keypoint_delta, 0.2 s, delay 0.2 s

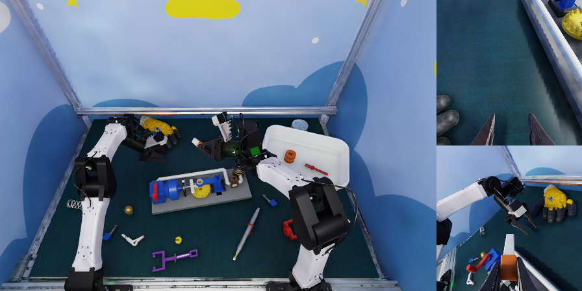R -53 662 545, -91 25 35, 43 54 73, 16. L -231 836 629, 76 65 -2, -4 1 -100, 37. Camera 883, 0 77 64, 100 0 0

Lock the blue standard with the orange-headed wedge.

R501473492502491505485472484 L500500500500500505500500496
